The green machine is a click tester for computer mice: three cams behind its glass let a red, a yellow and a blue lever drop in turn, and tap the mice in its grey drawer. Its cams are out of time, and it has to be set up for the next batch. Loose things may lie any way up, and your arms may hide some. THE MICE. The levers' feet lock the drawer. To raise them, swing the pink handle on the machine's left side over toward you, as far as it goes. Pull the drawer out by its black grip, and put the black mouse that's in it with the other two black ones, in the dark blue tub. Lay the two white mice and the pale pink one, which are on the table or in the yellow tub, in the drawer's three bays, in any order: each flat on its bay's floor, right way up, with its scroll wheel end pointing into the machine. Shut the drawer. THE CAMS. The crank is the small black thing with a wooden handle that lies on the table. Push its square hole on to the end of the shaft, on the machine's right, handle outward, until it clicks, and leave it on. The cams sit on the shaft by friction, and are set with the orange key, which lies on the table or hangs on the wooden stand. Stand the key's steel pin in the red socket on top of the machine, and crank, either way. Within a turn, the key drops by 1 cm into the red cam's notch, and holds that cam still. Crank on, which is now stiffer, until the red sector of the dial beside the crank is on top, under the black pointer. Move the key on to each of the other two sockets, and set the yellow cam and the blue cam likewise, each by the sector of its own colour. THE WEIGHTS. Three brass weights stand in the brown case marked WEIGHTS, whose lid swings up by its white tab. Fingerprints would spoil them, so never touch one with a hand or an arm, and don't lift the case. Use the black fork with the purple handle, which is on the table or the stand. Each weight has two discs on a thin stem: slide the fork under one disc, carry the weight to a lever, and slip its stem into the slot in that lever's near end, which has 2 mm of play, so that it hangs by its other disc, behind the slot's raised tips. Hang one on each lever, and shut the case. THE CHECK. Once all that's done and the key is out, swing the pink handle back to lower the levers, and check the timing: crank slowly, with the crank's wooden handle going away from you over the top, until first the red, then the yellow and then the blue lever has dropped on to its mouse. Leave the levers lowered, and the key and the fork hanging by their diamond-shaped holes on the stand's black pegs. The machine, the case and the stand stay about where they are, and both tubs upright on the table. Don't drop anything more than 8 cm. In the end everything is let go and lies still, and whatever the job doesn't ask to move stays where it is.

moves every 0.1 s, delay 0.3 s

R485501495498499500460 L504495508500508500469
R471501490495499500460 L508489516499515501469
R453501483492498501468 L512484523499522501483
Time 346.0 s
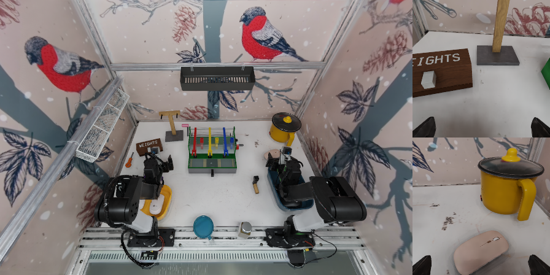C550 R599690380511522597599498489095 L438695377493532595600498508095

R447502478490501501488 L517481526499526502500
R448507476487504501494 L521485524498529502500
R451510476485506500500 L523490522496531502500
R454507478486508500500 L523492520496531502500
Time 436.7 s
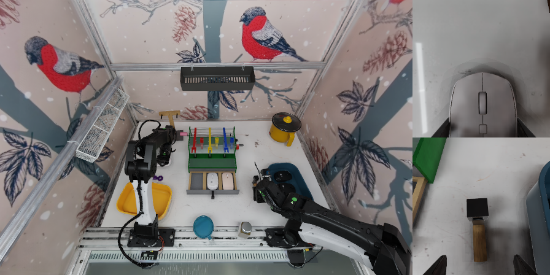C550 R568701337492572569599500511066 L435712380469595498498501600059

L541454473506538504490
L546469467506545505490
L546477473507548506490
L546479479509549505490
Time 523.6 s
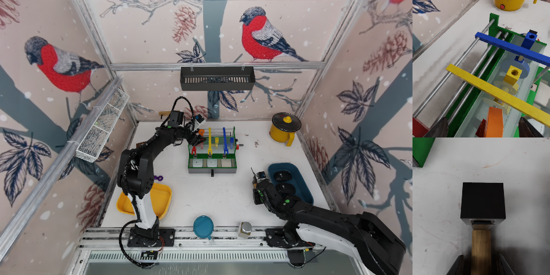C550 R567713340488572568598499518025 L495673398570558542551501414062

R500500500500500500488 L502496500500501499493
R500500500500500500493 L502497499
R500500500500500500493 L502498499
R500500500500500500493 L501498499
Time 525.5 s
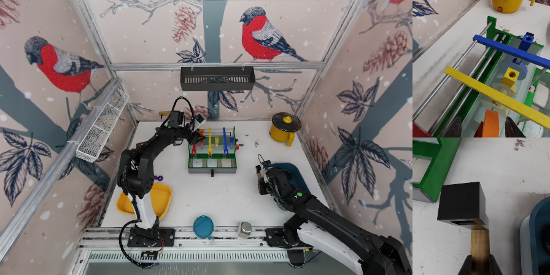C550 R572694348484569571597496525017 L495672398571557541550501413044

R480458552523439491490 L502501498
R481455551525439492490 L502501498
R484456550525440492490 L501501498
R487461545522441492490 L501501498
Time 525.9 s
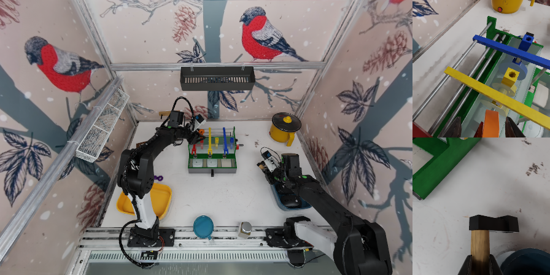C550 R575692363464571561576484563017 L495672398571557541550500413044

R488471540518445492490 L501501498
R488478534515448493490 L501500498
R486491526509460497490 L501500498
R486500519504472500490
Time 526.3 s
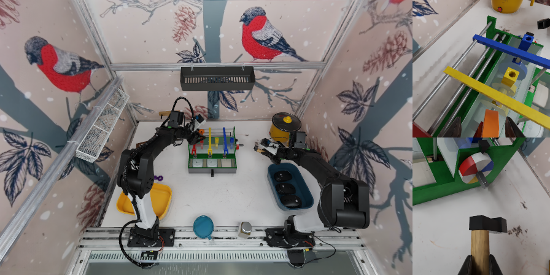C550 R575680386440563549527459587017 L495673398571557541549500413044

R486508513500483502490
R486509514498490504490
R489503509498494504490
R488499502498495505490
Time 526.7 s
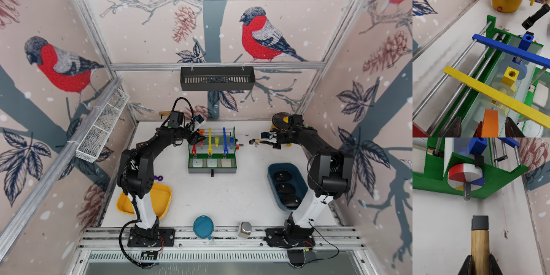C550 R574680396433564537503451587017 L495673397571557541549500413044

R488494497498496505490 L500498500
R489493497498496505490 L500498500
R489494497498497505490 L500498500
R489494497497497505490 L500498500
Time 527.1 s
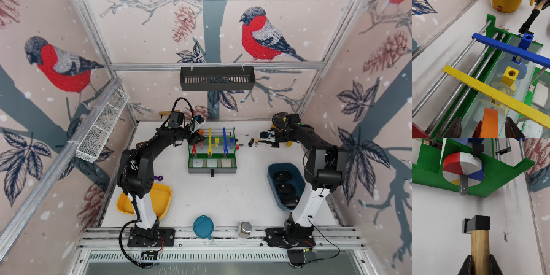C550 R574683399432564536500451587017 L495673397572557541550500413044

R489494497497497505490
R489494496497497505490
R489495496497497505490 L500498500
R489495496497497505490
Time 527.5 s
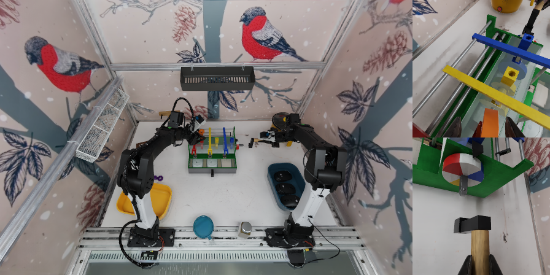C550 R574682399432564536500451587017 L495673397572557541550500413044

R489495496497497505490
R489495496497497505490
R489495496497497505490
R491496497497497504490
R494498497497498503490
R497501498
R499501498
hold
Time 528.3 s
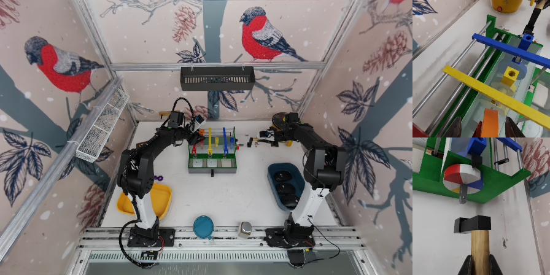C550 R572681399429562534499452588017 L495673397572557541550500413044

hold
hold
hold
R497500500
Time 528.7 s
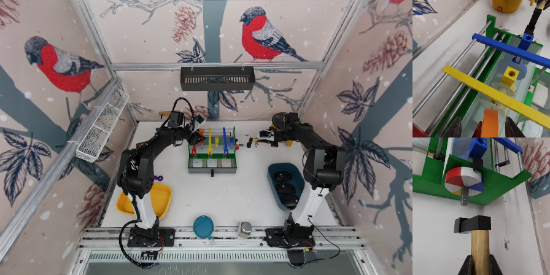C550 R572681398429562533500453588017 L495673397572557541550500413044

R494500500
R493499500
R492498500
R493498501
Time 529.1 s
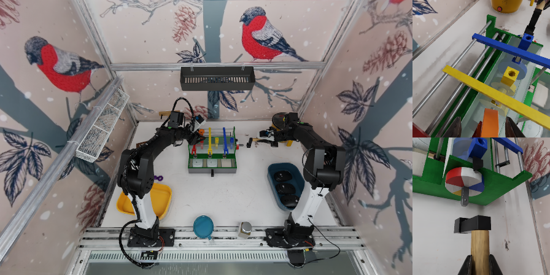C550 R571681398428562532499453588017 L495673397572557541550500413044

R494497502
R497498502
R500498502
R502498502
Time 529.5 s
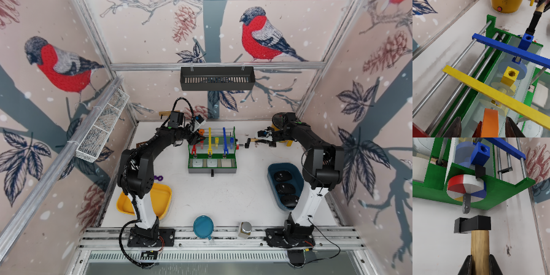C550 R568681398427562530498454589017 L495673397572557541550500413044

R502498502
R502498502
R502498502
R502499501
R502499500
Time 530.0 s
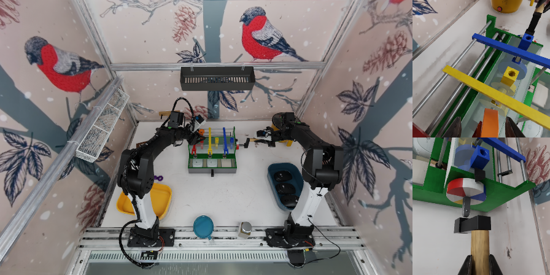C550 R568681398427562530499454589017 L495673397572557541550500413044

hold
R501500499
R501500498
R502500498
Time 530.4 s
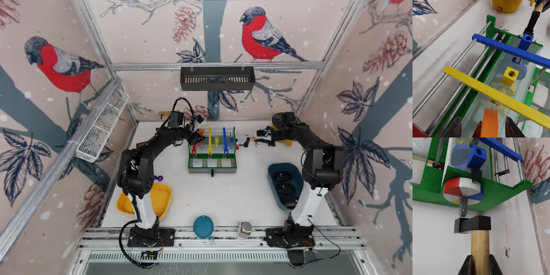C550 R568680399427561531499454589017 L495673397572557541550500413044

R501500498
R501500498
R501500498
R502500498
R501500498
R501500498
R501500498
R501499498
R501499498
R501499499
R501498499
R501498499
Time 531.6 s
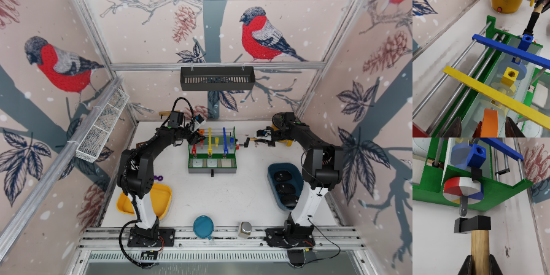C550 R568681399428561532500454589017 L495673397572557541550500413044

R501498499
R501498499
R501498499
R501498499
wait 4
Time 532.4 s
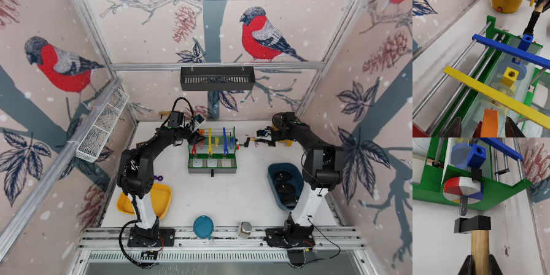C550 R568680398428562532500453588017 L495673397572557541550500413044

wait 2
R497501498
R494501498500499500490
R491500498500498500490
R489499499
R492499500
R493499500501498500490
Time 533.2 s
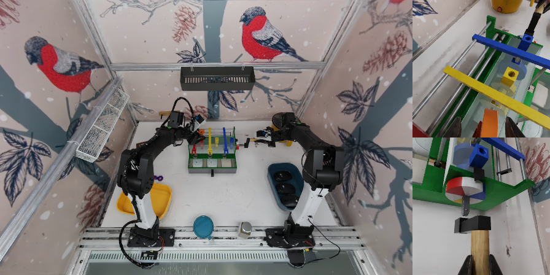C550 R567681398428562531499454589017 L495673397572557541550500413044

R491499499
R491499499
R492499500
R495500500
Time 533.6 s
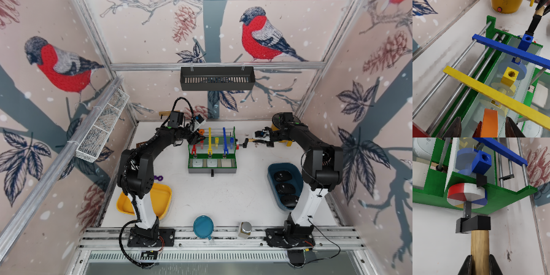C550 R565681397428562530497453588017 L495673397572557541550500413044

R496501500
R496501500
R496501500
R496501500
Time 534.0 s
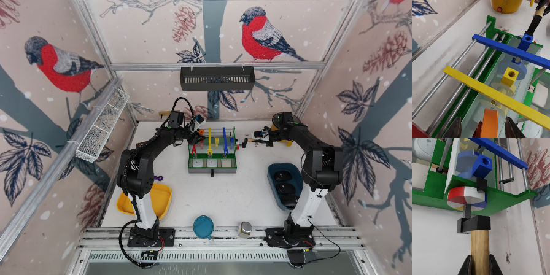C550 R564680397428562531497453588017 L495673397572557541550500413044

R496501500
R496501499
R496501499
R497501499
R497501499
R497501499
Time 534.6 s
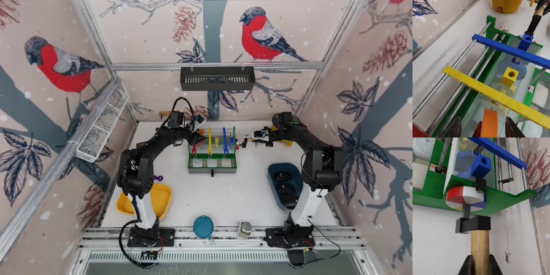C550 R564680397428562531497453588017 L495673397572557541550500413044

R496501499
R493501498499497501490
R491501497499497501490
R490501497499497501490
R488501496499496501490
R488501496499496501490
R492501497499497501490
R493501497499497501490
R493501497499497501490
R493501497499497501490
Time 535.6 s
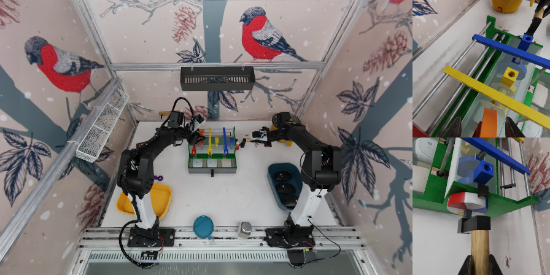C550 R562680397428562530495452588017 L495673397572557541550500413044

R493501497499497501490
R493501497499497501490
R493501497499497501490
R494501497499498501490
R494501497
R496501498
R498501499
R498501498
R498501498
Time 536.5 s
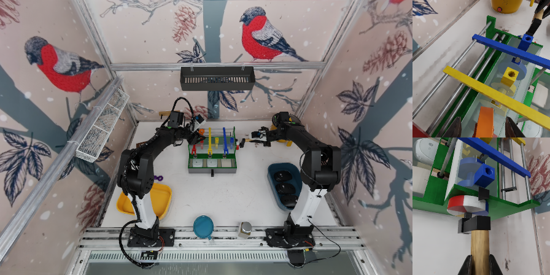C550 R561680397428562529494452587017 L495673397572557541550500413044

R498501498
R498501498
R498501499
R498501499
R498501499
R498500499
R498500499
R498501499499499502514
R498501499499499502513
R498501499499499502510
R507501504
R513502506500503499500
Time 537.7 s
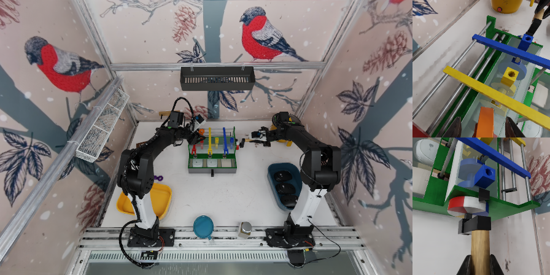C550 R558680395426562526492453588029 L495673397572557541550500413044

R513503507500504499500
R514504509501504499500
R514506511501504499500
R514508512501504499500
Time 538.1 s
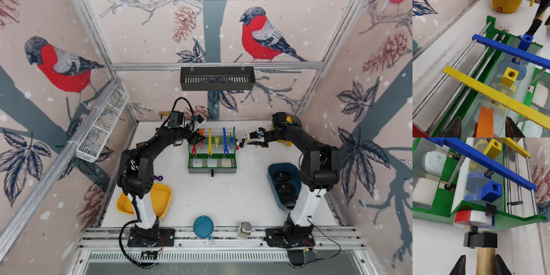C550 R557680394425561524491454588029 L495673397572557541550500413044

R515510514501504499500
R515509514501504499500
R515506513502504499500
R515502513503504499500
R515500512503504498500
